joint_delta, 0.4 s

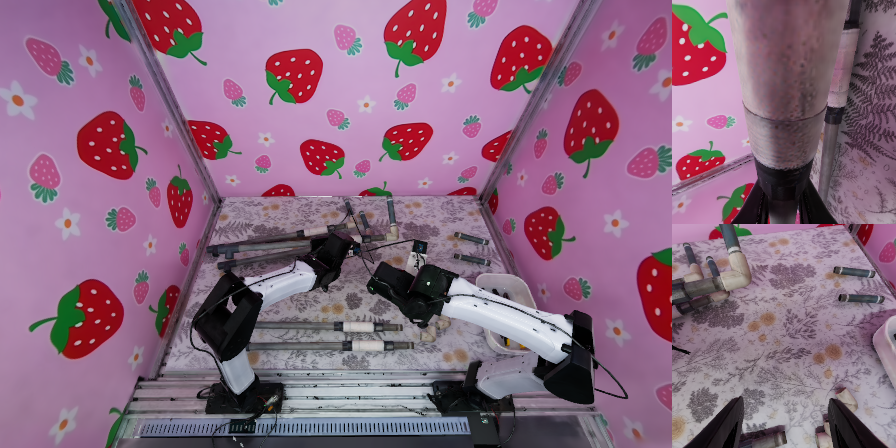R joints 59 78 72 -71 47 68, 241 -147 214, 69 -24 -68, -29 -96 5, 63. L joints -41 100 64 -8 -46 61, 413 113 145, 84 23 -50, -50 -4 -86, 21. Camera -133 45 894, 64 1 -77, -1 -100 -2

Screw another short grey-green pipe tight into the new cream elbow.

R490386351553422462501 L510597656282534400479
